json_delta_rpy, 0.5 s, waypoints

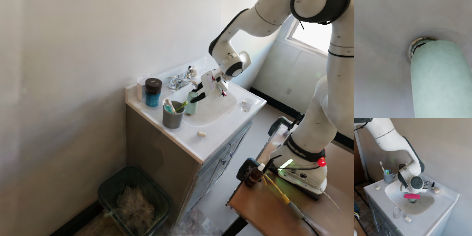R 536 -6 -15, 46 45 -77, -69 72 2, 61. Camera 117 742 579, 41 -63 -66, -75 -65 15

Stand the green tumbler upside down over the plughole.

{"arm": {"position": {"x": 1.3, "y": -2.9, "z": -1.7}, "rotation": {"roll": -0.6, "pitch": -0.6, "yaw": 0.0}, "grip": 0.60}}
